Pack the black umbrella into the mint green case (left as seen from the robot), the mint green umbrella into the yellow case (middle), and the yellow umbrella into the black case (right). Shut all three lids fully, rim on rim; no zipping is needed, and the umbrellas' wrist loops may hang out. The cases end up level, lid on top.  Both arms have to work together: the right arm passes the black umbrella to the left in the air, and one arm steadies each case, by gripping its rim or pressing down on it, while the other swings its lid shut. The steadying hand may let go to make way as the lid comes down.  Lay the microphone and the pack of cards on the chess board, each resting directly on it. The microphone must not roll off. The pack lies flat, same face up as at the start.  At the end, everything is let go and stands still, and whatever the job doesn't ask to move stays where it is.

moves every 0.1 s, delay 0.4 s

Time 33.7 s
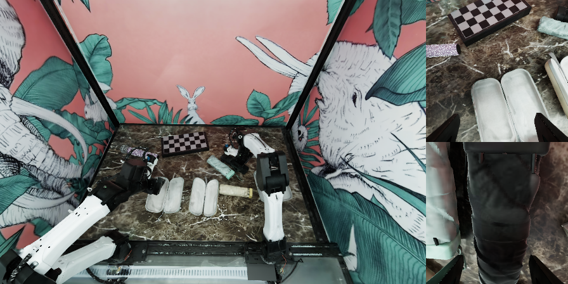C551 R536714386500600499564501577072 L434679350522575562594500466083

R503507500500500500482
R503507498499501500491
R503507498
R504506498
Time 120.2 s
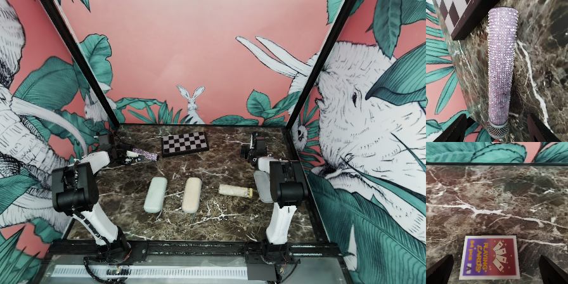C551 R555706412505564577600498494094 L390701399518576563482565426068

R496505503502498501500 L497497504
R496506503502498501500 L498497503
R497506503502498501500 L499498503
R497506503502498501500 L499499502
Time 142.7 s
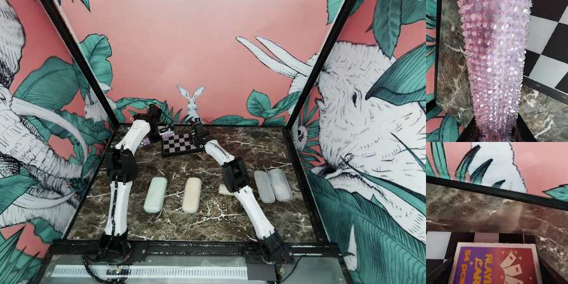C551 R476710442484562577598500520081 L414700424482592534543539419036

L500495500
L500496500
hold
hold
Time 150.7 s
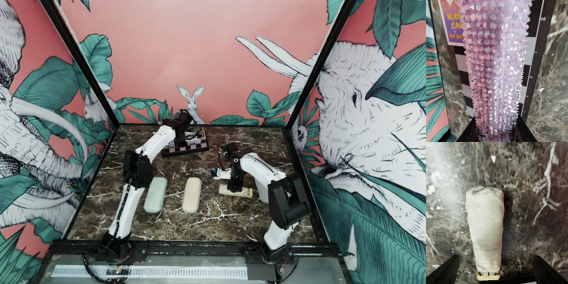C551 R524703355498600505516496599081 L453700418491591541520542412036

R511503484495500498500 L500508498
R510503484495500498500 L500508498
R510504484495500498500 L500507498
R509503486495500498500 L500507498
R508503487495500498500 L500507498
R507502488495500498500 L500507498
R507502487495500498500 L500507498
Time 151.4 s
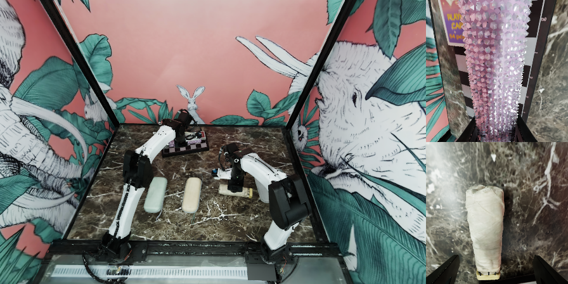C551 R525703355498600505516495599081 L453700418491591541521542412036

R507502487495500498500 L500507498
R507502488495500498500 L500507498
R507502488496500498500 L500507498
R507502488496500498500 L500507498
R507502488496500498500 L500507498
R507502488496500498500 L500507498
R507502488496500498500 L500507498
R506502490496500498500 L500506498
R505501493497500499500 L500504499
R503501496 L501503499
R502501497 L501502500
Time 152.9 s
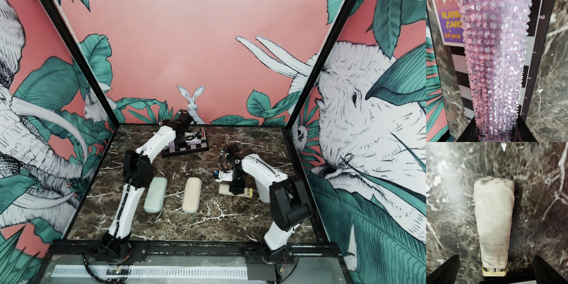C551 R527703352500600502516498599081 L453701418491591540520541411036

hold
L500505500
L500508499
L500509499
L499509499
L499506501
L500505501
L499505501
L499504501
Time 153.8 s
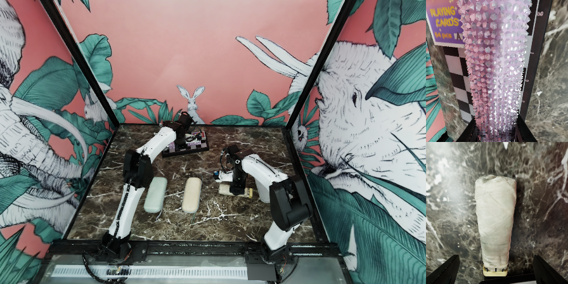C551 R527703352500600501515499599081 L452704417490591539520540411036

L499501502
L499501502
L500500500500500500490
L500500500
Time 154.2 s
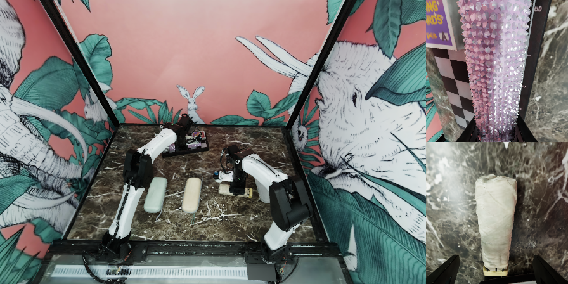C551 R527703352500600501515499599081 L452707417490592539520540411036

hold
hold
R500514499 L499499500500500500514
R500530499500499499500 L499499501
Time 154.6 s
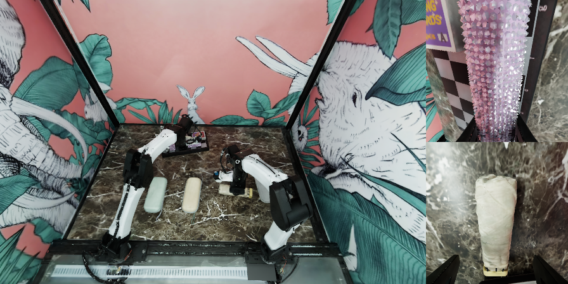C551 R527703352500600501515499599081 L452708418490591540520541411036

R500528500 L499499501500500500496
R497528506 L499497501500500500504
R496529510 L499495501500500500508
R497529508 L500489498500500500518
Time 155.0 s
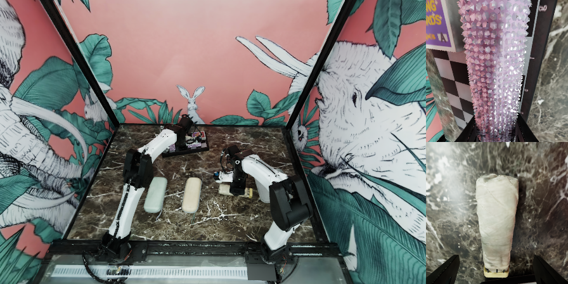C551 R528705351500600500515500599081 L452708417490591540520541411043

R498526506 L500484494499500500510
R497516507501500500492 L501473488498500500511
R497510507501500500492 L502460484499500500505
R498508505 L503460485
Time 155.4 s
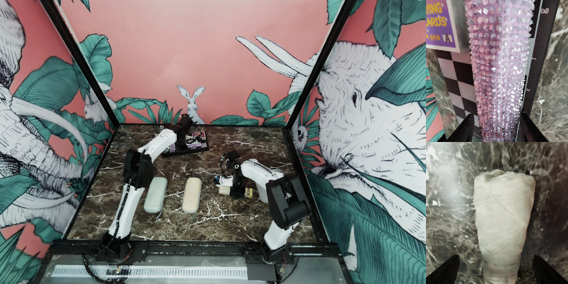C551 R528713350500600500515500599081 L453707418490591541520542411053

R498508504500500499474 L505457479500498496500
R498508503499500499474 L505452475501497491500
R499508503499500499465 L506456471501494484500
R500508502499500499477 L507465468501493479500
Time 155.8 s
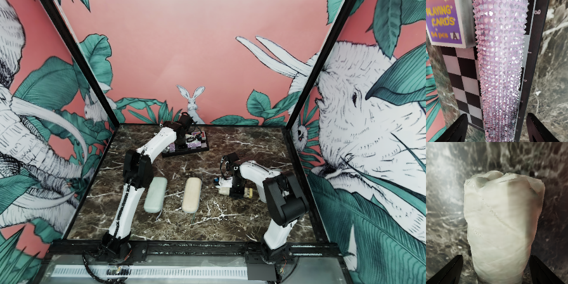C551 R528716351500600501515499599073 L453703416490591539519540411065

R499505501499500499484 L510477469500492475500
R499502501499500499486 L513485474501491472500
R499487501499500499486 L514488480502492472500
R500472501498501499486 L514487484502492474500
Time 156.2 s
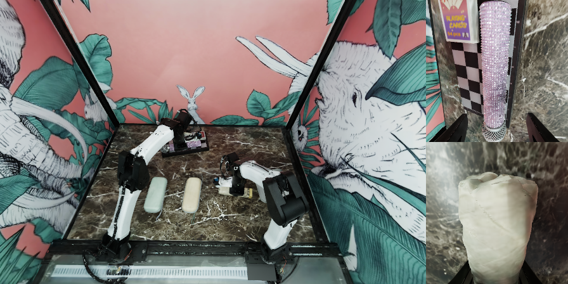C551 R527716351500600502515498599041 L454693409495592538524538411065

R499459501 L511483489503492475500
R498451504500508500490 L511481488504491473500
R498449503500515500490 L511482483503491471500
R505459500497522499490 L512481480503490469500
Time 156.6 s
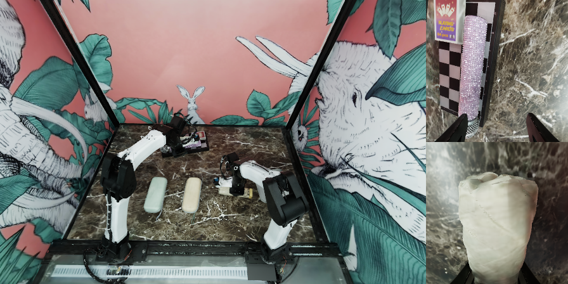C551 R528715350500600500515500599040 L457692398512593536537529412065

R510469498495526499490 L514478481503490468500
R519480498495528499490 L514478482504491468500
R522485499495529499490 L514478483504491468500
R525489502496529499490 L512479491504493476500
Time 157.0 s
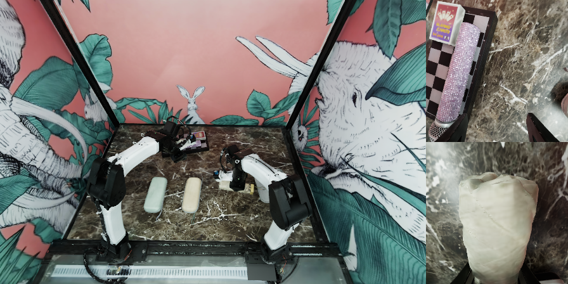C551 R527702352500600500521500598040 L458692392529588537550519416065

R525490505497529500490 L509479500504496483500
R526492507498529500490 L507481506504498489500
R527495507498528500490 L503486503503499493500
R527496507498528499490 L500489501502499495500
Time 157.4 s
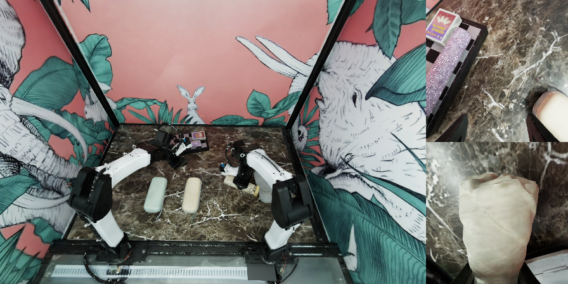C551 R534698351501600494546505588040 L461691383547579540561504421065

R528497508497528499490 L499490500502499496500
R528499509497528499490 L499491500502499496500
R529500509496528499490 L499491500502499496500
R529503508495528499490 L499491500502500497500
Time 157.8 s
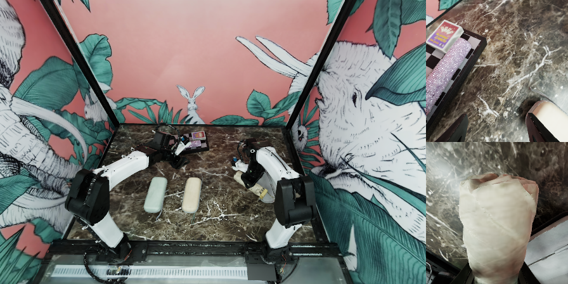C551 R544697352500599490570507571040 L463688384552574543563501422065

R528503507495527500490 L498492499502500497500
R518501507496520500490 L498492499502500497500
R515501506497517500490 L498492499502500497500
R513502506497515500490 L498492499502500497500
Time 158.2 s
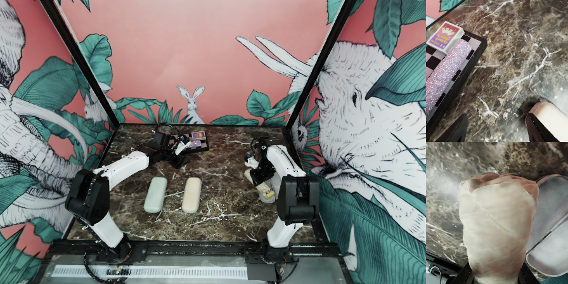C551 R554697353497599488587508548040 L463688384553573543563500423065

R514503506497515500490 L498492499502500497500
R512502506497512499490 L499492499
R508504506498509499490 L500493500
R504506505499506500490 L501496500
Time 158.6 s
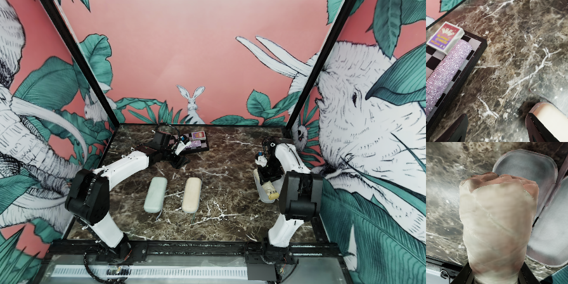C551 R562697354495599485595509528040 L463688384553573543563500423065

R503508505499505500490
R503511506499504500490
R504513505498504500490
R503514504498504500490
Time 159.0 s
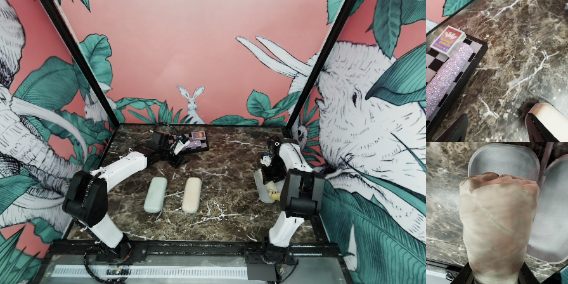C551 R565698354493599484598510518040 L463686384554571545563500423065

R502512503498504500490
R501509502498503500490
R500507503
R500506502
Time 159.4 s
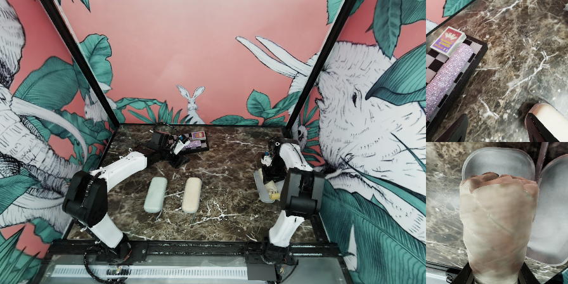C551 R566699355493599485598510515039 L463686384555571545563500423065

R500506502
R500506502
R500506502
R500506502
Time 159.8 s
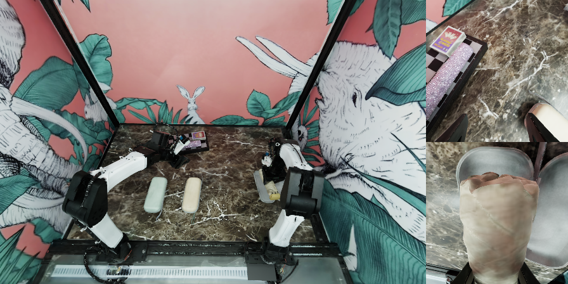C551 R567701355493599485599510514039 L463686384555571545563500423065

R500506502
R500505502
R500502503
R500500502
R500499502
R500499502
R500498502
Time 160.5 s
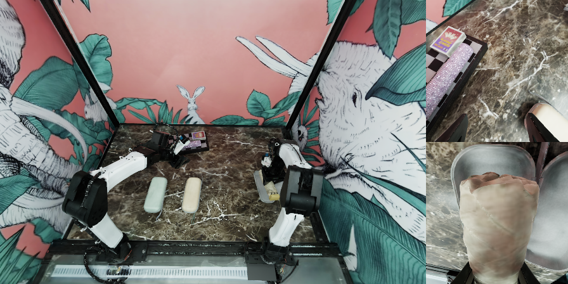C551 R567702355492598483599510512040 L463686384555571545563500423065

R500499502
R500498502
R500498502
R500498502
R500498502
R500498502
R500498501
R500498501
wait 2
R500502500
R500505500
R499506500
R499509499
R499512497
R499513496499500501490
R498513497
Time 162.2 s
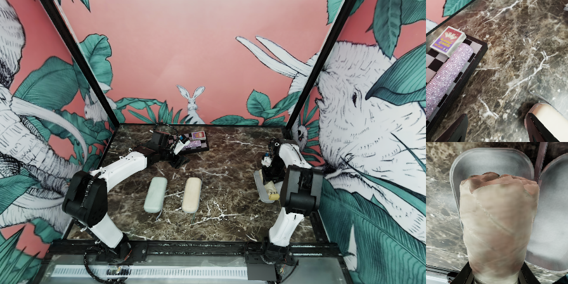C551 R567703356492598483599510512040 L463686384555571545563500423065

R498513499
R498512499
R498512500
R497511501
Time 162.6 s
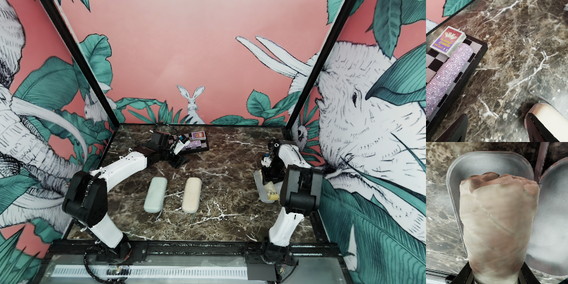C551 R567704356492598484599510512040 L463686384555571545563500423065

R497510501
R496508503499500499490
R495507505
R495505506500500498490
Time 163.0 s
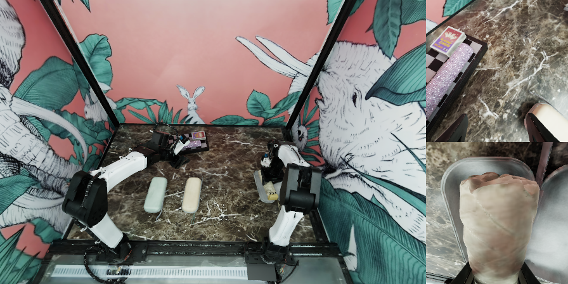C551 R567707357492598484599510512040 L463686384555571545563500423065

R495505507502500497490
R496504509504500496490
R497505508504499496490
R498507506505499496490
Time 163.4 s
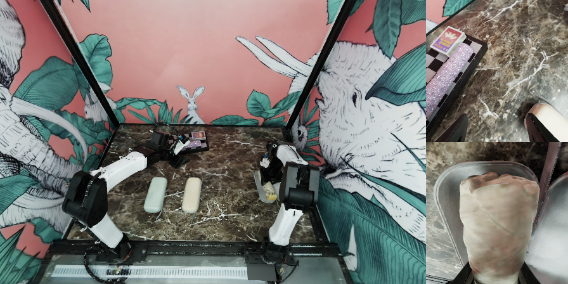C551 R566709358492598483599510511040 L463686384555571545563500423065

R499509503505500495490
R499509501505500495490
R499507501507500495490
R499505502509500495490
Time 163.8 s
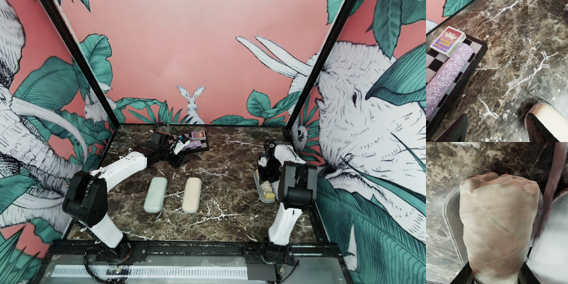C551 R564710360493599485599509511040 L463686384555571545563500423065

R500503502510499495490
R500504501510499495490
R500505501511499496490
R500505501510499496490
